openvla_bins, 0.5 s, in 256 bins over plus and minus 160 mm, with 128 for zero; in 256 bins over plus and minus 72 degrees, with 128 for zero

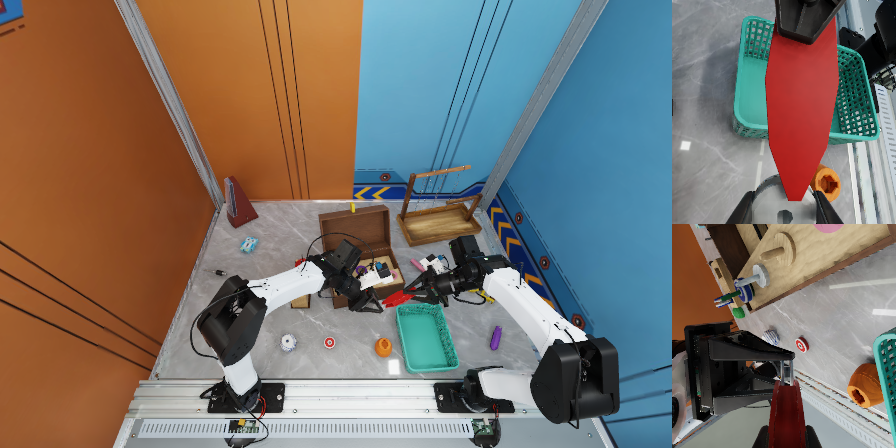R 203 192 766, -81 35 48, 55 74 39, 19. L 120 234 791, 76 57 31, 3 44 -90, 33. Camera 879, -1 -65 -76

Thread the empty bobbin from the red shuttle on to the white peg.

128 128 128 128 127 128 0 91 106 116 132 96 130 0
